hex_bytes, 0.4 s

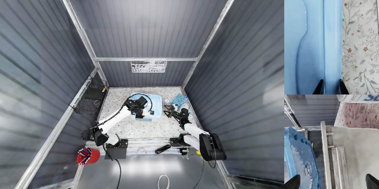R 236 734 407, -74 17 65, 13 99 -12, 92. L 10 675 314, 34 93 14, -13 20 -97, 20. Camera 902, 0 77 63, 100 0 0

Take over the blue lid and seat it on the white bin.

8008008008008008000067FA8057FF7FF80080DFFF
